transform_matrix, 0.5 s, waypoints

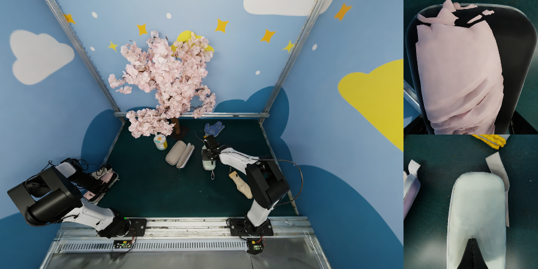R 374 -110 68, 48 15 -87, 8 -99 -13, 0. L 190 503 28, 4 -2 -100, -43 -90 0, 83. Camera -52 -54 803, 63 -2 -78, -1 -100 2
right matrix: 0.875 0.077 0.478 0.374 0.004 -0.988 0.152 -0.110 0.484 -0.131 -0.865 0.068; gripper: 0.000
left matrix: 0.902 -0.431 0.037 0.190 -0.430 -0.903 -0.016 0.503 0.040 -0.001 -0.999 0.028; gripper: 0.083

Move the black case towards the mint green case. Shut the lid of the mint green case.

right matrix: 0.876 0.070 0.476 0.377 0.006 -0.991 0.135 -0.101 0.481 -0.115 -0.869 0.050
left matrix: 0.902 -0.431 0.028 0.188 -0.430 -0.903 -0.017 0.501 0.033 0.003 -0.999 0.028; gripper: 0.042
